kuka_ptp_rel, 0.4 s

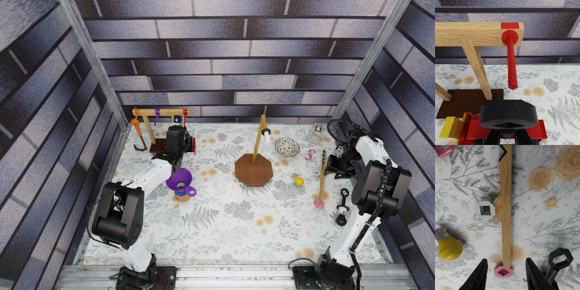R joints -22 117 96 -69 -7 -2, 371 -428 78, 5 12 -99, -34 -93 -13, 44. L joints -15 97 65 6 -13 -6, 498 205 190, 90 -2 -44, -2 -100 0, 16. Camera -120 59 893, 63 0 -78, 0 -100 0

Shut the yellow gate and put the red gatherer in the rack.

R: GRIP(44.3)
L: PTP_REL {A1 -0.24, A2 0.94, A3 0.90, A4 0.13, A5 -0.37, A6 -0.17}
L: GRIP(0.0)
